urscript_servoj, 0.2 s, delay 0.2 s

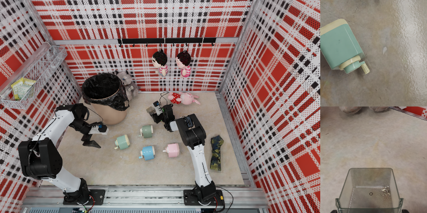R joints 22 133 74 35 -19 -7, 528 -37 32, 68 62 -39, 67 -74 -2, 54. L joints 5 93 76 -83 31 105, 255 235 149, -11 -53 -84, -99 14 4, 87. Camera -138 -101 900, 64 2 -77, 1 -100 -2
servoj([0.3773, 2.3146, 1.2870, 0.6046, -0.3336, -0.1299]) # right
rq_move(109) # right
servoj([0.0788, 1.6257, 1.3233, -1.4417, 0.5454, 1.8251]) # left
rq_move(17) # left

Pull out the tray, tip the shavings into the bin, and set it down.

servoj([0.3639, 2.3738, 1.2900, 0.6762, -0.3466, -0.1477]) # right
rq_move(128) # right
rq_move(14) # left
